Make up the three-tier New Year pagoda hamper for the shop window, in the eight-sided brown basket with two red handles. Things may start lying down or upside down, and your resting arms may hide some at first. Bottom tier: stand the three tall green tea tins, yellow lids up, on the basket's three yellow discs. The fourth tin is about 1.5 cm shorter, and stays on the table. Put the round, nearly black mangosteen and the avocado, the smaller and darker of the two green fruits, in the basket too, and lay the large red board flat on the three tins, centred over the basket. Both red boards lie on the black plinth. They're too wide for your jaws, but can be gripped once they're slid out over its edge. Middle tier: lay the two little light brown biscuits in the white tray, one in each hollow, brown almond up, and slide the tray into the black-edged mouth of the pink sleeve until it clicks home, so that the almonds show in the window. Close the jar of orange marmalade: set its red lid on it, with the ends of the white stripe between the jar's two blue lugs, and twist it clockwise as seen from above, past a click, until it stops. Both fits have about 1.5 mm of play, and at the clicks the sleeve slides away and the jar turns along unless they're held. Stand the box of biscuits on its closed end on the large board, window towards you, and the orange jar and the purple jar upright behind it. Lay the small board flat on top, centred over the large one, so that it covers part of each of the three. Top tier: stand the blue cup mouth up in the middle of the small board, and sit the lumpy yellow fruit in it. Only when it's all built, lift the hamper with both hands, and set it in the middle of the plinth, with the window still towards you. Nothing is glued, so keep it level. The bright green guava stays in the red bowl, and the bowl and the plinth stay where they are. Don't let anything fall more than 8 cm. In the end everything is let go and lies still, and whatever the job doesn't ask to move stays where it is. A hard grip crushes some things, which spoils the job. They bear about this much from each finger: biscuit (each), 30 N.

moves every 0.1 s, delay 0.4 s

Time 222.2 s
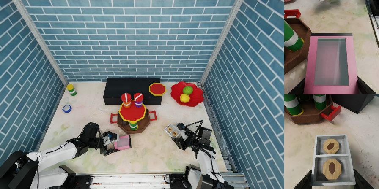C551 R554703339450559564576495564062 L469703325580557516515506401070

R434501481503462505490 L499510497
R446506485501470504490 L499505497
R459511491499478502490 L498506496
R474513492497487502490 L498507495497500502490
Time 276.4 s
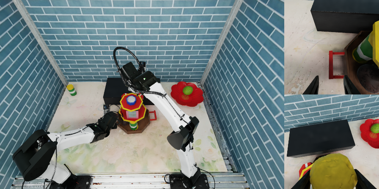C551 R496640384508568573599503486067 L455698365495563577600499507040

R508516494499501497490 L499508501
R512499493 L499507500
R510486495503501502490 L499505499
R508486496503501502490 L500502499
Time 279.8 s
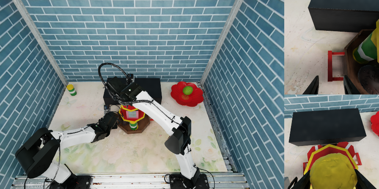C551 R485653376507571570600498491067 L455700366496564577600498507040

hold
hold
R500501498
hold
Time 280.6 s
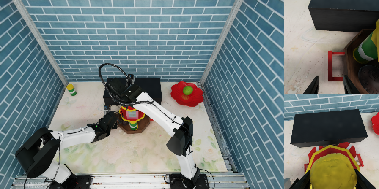C551 R485653376506569572600501491067 L455700366496564577600498507040

R500501499499499500526
R500501499499499499526
R500500499499499499520
R500497501
R500496502
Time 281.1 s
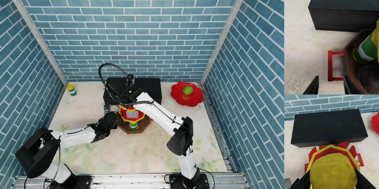C551 R485653376506570572600501491069 L455700366496564577600498507040

R500495503
R504478492502502500500
R508462480502503499500
R508455468502500497500
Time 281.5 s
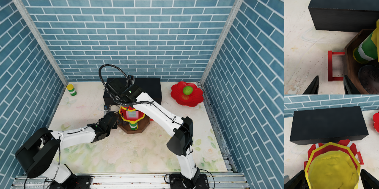C551 R485654375506571570600500492091 L455700366496564577600498507040

R507464459501498493500
R514480472500494495460
R521483489501492500460
R538485503503493503467
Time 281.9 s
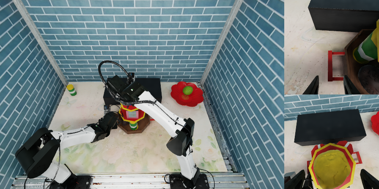C551 R486648373504571571600503492091 L455700366496564577600498507040

R546481510506493506487
R548488512508493506493
R545496513508493505500
R534511515508494504500
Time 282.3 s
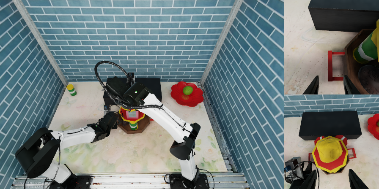C551 R489638363500570571600501499049 L455700366496564577600498507040

R524520516509494504500
R513532515509494504500
R508536516510495505500
R503540516511495506500
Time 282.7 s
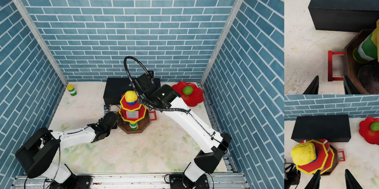C551 R510637364497568574600504501040 L455700366496564577600498507040

R500542517513495507500
R497552518512494506500
R495559519511494506500
R496560519510494505500
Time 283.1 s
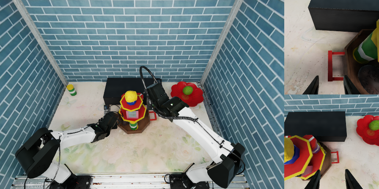C551 R519652366496566575600503503040 L455700366496564577600498507040

R498559518509494504500
R499551518507497503500
R501544516505499502500
R501530516504500502500
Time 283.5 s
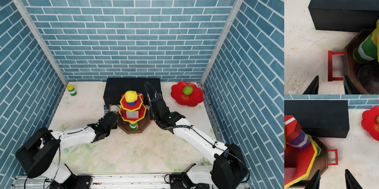C551 R522675367493565576600502507040 L455700366496564577600498507040

R503523513502501501500
R502511510
R500505506
R499502504
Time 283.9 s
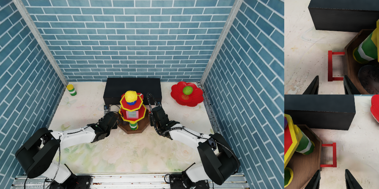C551 R524696369493565575600501509040 L455700366496564577600498507040

R500502503
R500503502
R500504502
R500504501
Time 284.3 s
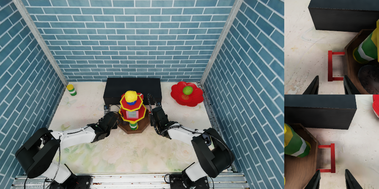C551 R525699371494565576600501508040 L455700366496564577600498507040

R501504500
hold
hold
hold
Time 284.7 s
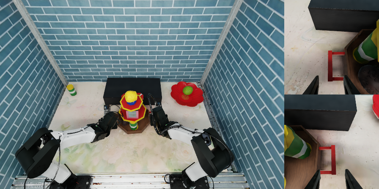C551 R524699372493564577600501508040 L455700366496564577600498507040

hold
hold
R496499514504500501500 L501502510502500499500
R491496529507501503500 L503504520504500497500
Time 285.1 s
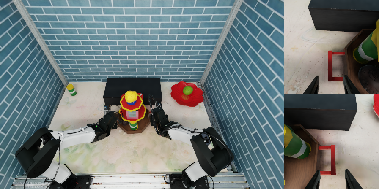C551 R525700372493564577600502508040 L455700366496564577600498507040

R492505532506501503500 L503510525504500497500
R492508531505500503500 L503511526504500497500
R495509523504500502500 L505509523503502497500
R497512517502499501500 L507507522503502497500
R497508512501499500500 L506505519502502497500
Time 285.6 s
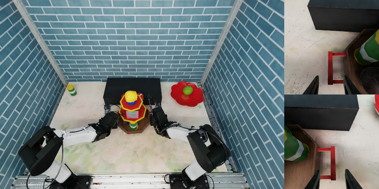C551 R524703375493564577600501508040 L455702368495564577600499508040

R497504509 L506504516502502497500
R496498507 L506500514502502497500
R497498505 L506498512502502497500
R497497504 L506497510502502497500
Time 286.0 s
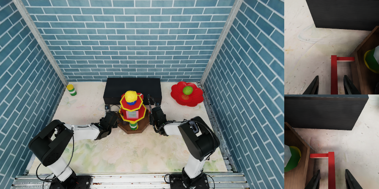C551 R525711379494565576600501507040 L453710372493564576600501509040

R497497504 L506496508501502497500
R498497504 L506496507501502498500
R498498504 L506496507501502498500
R498497504 L505496507501502498500
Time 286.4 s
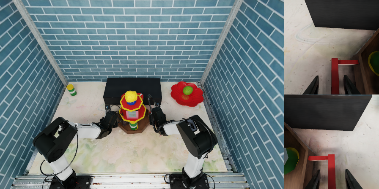C551 R525712381494564577600501508040 L453712374493564576600501509040

R498497503 L506496507501502498500
R499497503500500500460 L505496506501501498460
R499498502500500500460 L504496505501501498460
R500500500499500500483 L502497503501500498483
R500500500499501501490 L501497503501500499491
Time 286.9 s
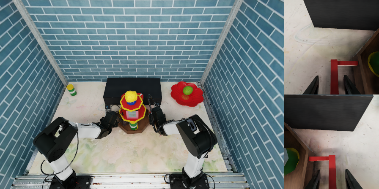C551 R524712381493564577600501508040 L453712374493564576600501508040

R500500500499501501490 L501497503501500499490
R500500500500501501490 L501497503501500499490
L501497502
L501497502
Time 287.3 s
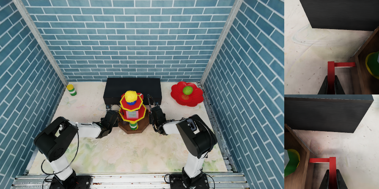C551 R524711382493563577600500508010 L454712375495564576600500507010

L501497502
L501497502
L501497502
L501498502
L501498502
L501498502
L501498501
L501498501
L501498501
L501498501
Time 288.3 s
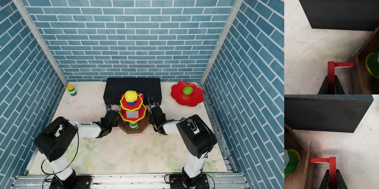C551 R524711382494564577600500508010 L454712375495565576600500507010

L501498501
L501498501
L501498501
L501498501
L501498501
L501498501
L501498501
L501498501
L501498501
L501498501
L501498501
hold
L501498501
R500498500 L501497501
R500496500 L501495501
R500493499499500500490 L500492500
R501490498 L500488500
R501484498 L499483499500499500490
R501479498 L499478498
R500472499 L499473498
R499466502 L498469499502498499490
R498463505503498499490 L498466502504498498490
R497460509506498499490 L498464504507497498490
R497460511508498499490 L497464507508497498490
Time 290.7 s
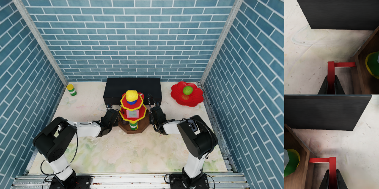C551 R525711380494566575600501507010 L454711375495567574600501505010

R497460513509498499490 L497464509510497498490
R497460515510498499490 L498464510511497498490
R497460516511498499490 L498464511511497498490
R497460517511498499490 L498465512511497498490
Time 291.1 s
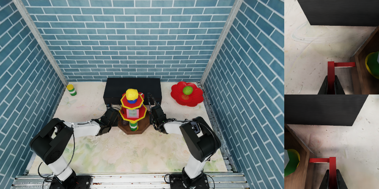C551 R525710378494570571600502506010 L455709373496571570600501504010

R497460517511498499490 L498465512512497498490
R497460517511498499490 L498465512512497498490
R497462517512498500490 L498465512512497499490
R496467516511498501490 L497468512511497500490
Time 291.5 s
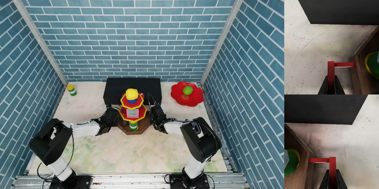C551 R525710377495571570600502506010 L454709372496572569600501504010

R497477512509499501490 L498476510509498500490
R498488508505499501490 L499486507506498500490
R498496505503500501490 L499494505503499500490
R499499503 L500498503
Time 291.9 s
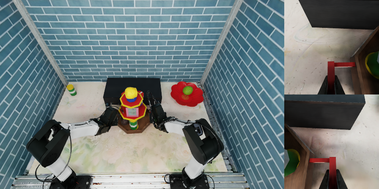C551 R525705379495569572600500507010 L454705373497569572600500505010

R499500502 L500498502
R499497501 L500496502
R499495500 L499494501
R499492499 L499491500
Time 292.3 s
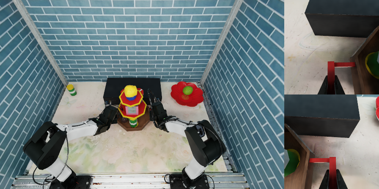C551 R524700381494565576600500508010 L454701375496565576600500506010

R500489499499500500490 L499487499
R500484498 L498483498499499500490
R500482497 L498481497
R501480496497500499490 L498479497
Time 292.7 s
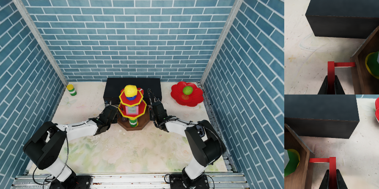C551 R524700381494564576600500508010 L454700375496565576600500506010

R501479496496500499490 L498478497497500500490
R500475500496500499490 L499474501497500500490
R500472503496500500490 L499470505497501500490
R499475515497500500490 L500474517497501500490
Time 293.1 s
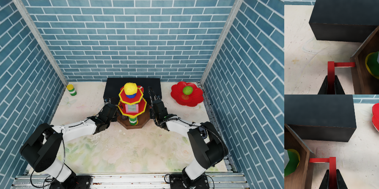C551 R524694382493563577600500508010 L454695376495563577600500506010

R497481524 L501479527497502500490
R497492534497500500490 L502492536497502499490
R497508540495500500490 L502508542495502499490
R497521541492500499490 L503521544493502498490
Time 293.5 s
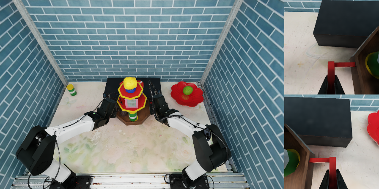C551 R524685385493562578600500509010 L454685378494563578600500507010

R498523542492501499490 L504523546492503498490
R498518543493501499490 L504518547494502498490
R498513543494501499490 L503513547495502498490
R498511541495501499490 L503511545496502498490
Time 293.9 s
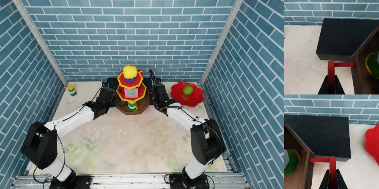C551 R523676398492559580600501509010 L453676391493560580600501508010

R498513538495501499490 L503513543495502498490
R498516534494501499490 L504516539495502498490
R498518531494501499490 L504519535494502498490
R497519526494501499490 L503520530494502498490
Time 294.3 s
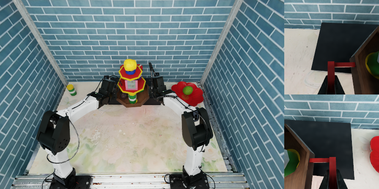C551 R522678412492561579600501509010 L452678405493562578600501508010

R497520523494501499490 L503520527495502498490
R497519519495501499490 L503521522495502497490
R497519516495501499490 L504521520495502497490
R498519512495501499490 L505521516495502497490
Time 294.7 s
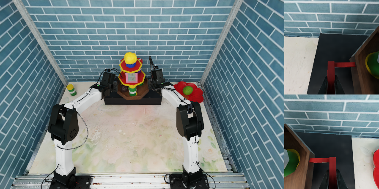C551 R522678426492561579600501509010 L452677419493561579600501508010

R498519510495501499490 L505520514495502497490
R497517508495501499490 L504519511495502497490
R497517506495501499490 L504519510496502497490
R497515503496501499490 L505517506496502497490
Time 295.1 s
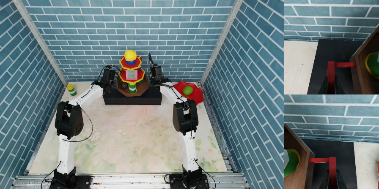C551 R521680435492561579600501509010 L451679428493561579600501508010

R498515499496501499490 L505517503496502497490
R499514497496501500490 L506516501496502498490
R498513497496501500490 L506515501496502498490
R498513497496501500490 L506515501496502497490
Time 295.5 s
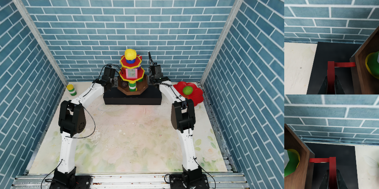C551 R521681439492562578600501509010 L451680432493562578600501508010

R498513497496501499490 L506515501496502497490
R498512498496501499490 L505514501497501497490
R497510498497501500490 L504511500497501498490
R497505498 L504506500
R498499499 L503499500
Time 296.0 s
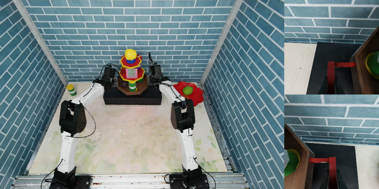C551 R521682439493562578600501509010 L451681433494562578600501507010

R499496500 L503496500
R499495501 L503495501
R499497501 L503497501
R499499501 L503499501
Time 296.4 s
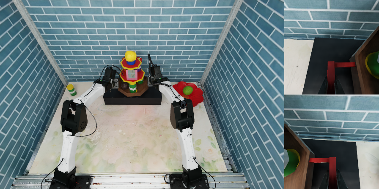C551 R522686439494565575600500508010 L452686432495566575600500507010

R500502501 L503502501
R500505501 L503505501
R500507501 L503507501
R500509501 L503509501
R500511501 L503511501
R500512501 L503512501
R500512500 L503513500
R500511500 L503512500
R500510500 L503512500
R500509500 L503510500
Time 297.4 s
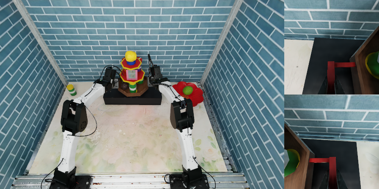C551 R522686439494565576600501508010 L452686433495565575600501507010

R500508500 L503509500
R500508500 L503509500
R500506500 L503509499
R500503500 L504506499
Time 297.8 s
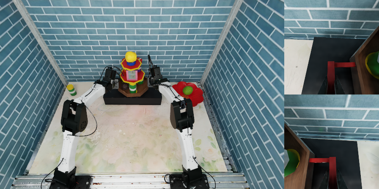C551 R522687439494565576600501508010 L452687433494565575600501506010

R500502499 L502505498
R500502498 L501504498
R500502498 L500503497
R500503497498500500522 L500503497499499499522
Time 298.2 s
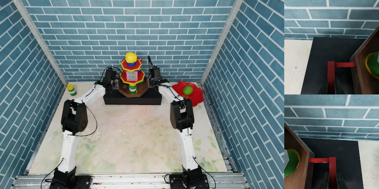C551 R522689439494564576600501507010 L451688433494565576600501506010

R500502497498500500522 L500503497499499499522
R500504497498499499518 L499504496498501500518
R500514491493497497500 L496519487490503506500
R501522489491496495500 L495532483486504509500
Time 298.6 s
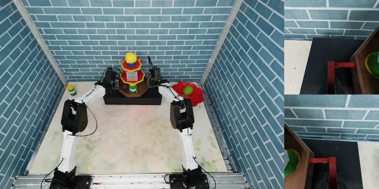C551 R522689440494563577600500507010 L452689434495564577600501506010

R501524489490496495500 L496538482484504509500
R502523482488495492500 L491546472478506515500
R503522476486493490500 L487553463472507519500
R503513470486494491500 L489541460475505516500
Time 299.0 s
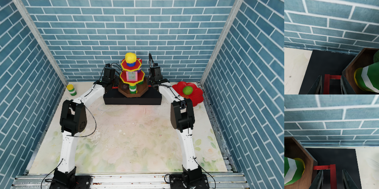C551 R521683442494557582600505504031 L453679438497553585599490510031

R503504466487495494500 L492524460480503511500
R504489461490496497500 L493503458485502507500
R505478459493497498500 L494486454488503505500
R511469463497499501500 L492469457494502502500
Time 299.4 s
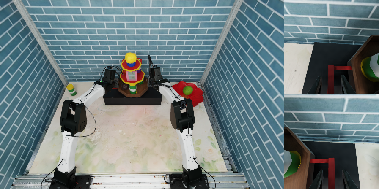C551 R522687439495563577600499507031 L451686433495562578600500506031

R516464468501501502500 L488457463500500499500
R517471478503502504500 L488457474504498497500
R515479487504503504500 L490463483506497496500
R511493496502502504500 L495484490503497497500
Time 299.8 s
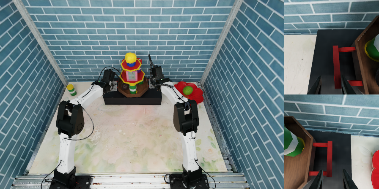C551 R524680429495567574599496510031 L450684424494569573600505504031

R509505499500502503500 L497503493
R506511499 L497513494495498500500
R505511498 L496514494494498501500
R504507499 L496513494495499501500
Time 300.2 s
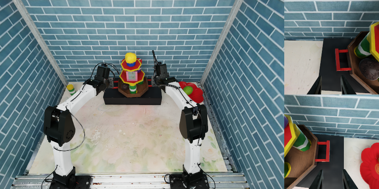C551 R527667423494563578600498509031 L448668418496562578600501504031

R504506499 L497513494495499501500
R504506499 L497513494495499502500
R503505499 L498509494495499501500
R501503499 L498507496496499501500
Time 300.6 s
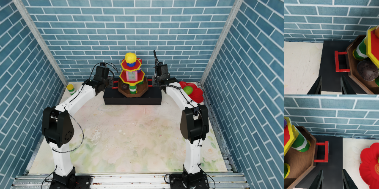C551 R528667423494562579600499508031 L448665418497559580600498505031

L498505498
L499502500
hold
L501499502
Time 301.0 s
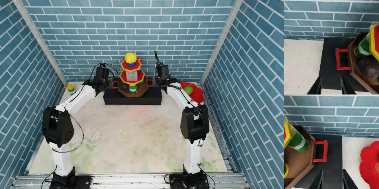C551 R529669423494563578600501507031 L447667417496562578600499506031

L501499502
L501499502
L501499502
L501499502
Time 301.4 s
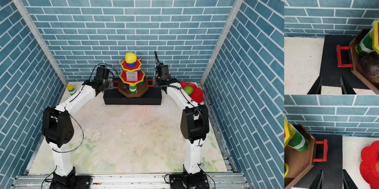C551 R529669422494563578600501507031 L447668416495564577600500506031

L500499502
L500500502
hold
hold
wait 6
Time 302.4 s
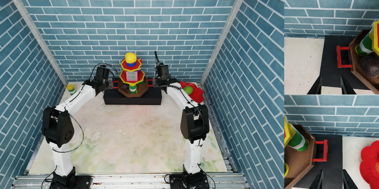C551 R529669422494563578600501507031 L447668416495563577600500507031

hold
hold
hold
hold
